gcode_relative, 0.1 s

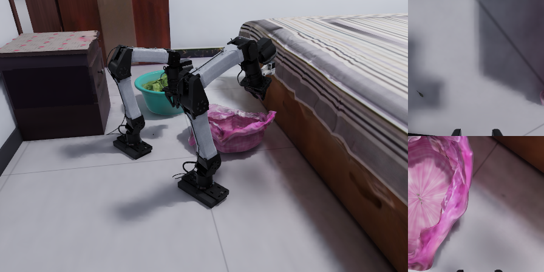R 272 -272 324, 48 1 -88, 0 -100 -1, 23. L 230 179 163, 2 -3 -100, 20 -98 3, 24. Camera -697 -878 797, 63 59 -50, 68 -73 0

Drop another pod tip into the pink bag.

T1 G91 G1 X0.0 Y0.0 Z0.0 A0.0 B0.0 C0.0 S23.6
T2 G91 G1 X-7.6 Y7.8 Z-10.4 A0.0 B0.4 C0.5 S23.6
